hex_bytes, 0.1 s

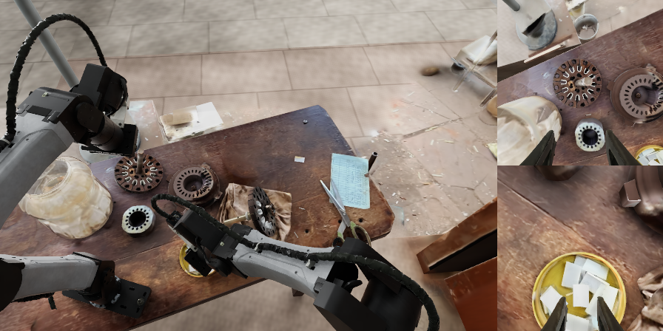R -121 726 234, -40 87 28, 57 0 82, 31. L -293 551 419, -11 90 42, 99 13 -4, 49. Camera 772, 0 83 55, 100 0 0

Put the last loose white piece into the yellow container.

8A38B07758027DC7F79CD800800800800800800762
